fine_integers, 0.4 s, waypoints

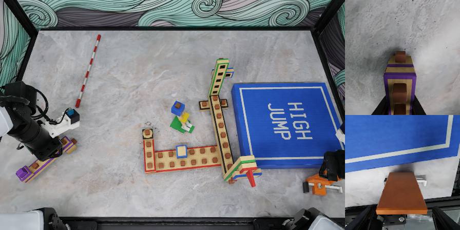R 137 -412 106, 0 0 -100, -13 -99 0, 82. L 223 350 47, 1 -2 -100, -68 -73 1, 31. Camera -3 7 717, 45 0 -89, 0 -100 0
13651,-41202,10580,31326,-2076,-16,8158,22342,35035,4723,29097,-11477,212,3086

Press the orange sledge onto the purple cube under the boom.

13593,-41221,6134,31301,-2084,-59,8224,22335,35045,4724,29097,-11477,212,1810
